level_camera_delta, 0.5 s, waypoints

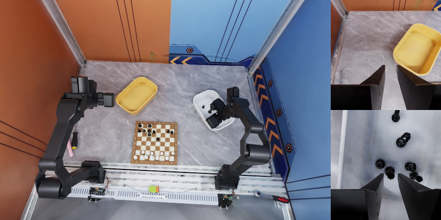R 300 885 426, -15 97 21, 81 1 58, 21. L -303 704 447, 3 75 67, 100 0 -5, 17. Camera 940, 1 88 47, 100 -1 0

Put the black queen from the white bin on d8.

R499510502500500500483 L500500500500500500500
